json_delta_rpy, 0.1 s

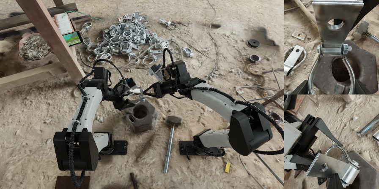R 214 40 185, 1 91 -41, 65 -31 -69, 0. L 198 113 147, 19 -70 -69, -93 -35 10, 65. Camera -179 47 816, 52 1 -86, 1 -100 -1

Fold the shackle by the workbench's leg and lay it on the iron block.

{"right": {"position": {"x": -3.4, "y": 7.8, "z": -5.0}, "rotation": {"roll": 0.0, "pitch": -0.2, "yaw": 0.2}}, "left": {"grip": 0.25}}
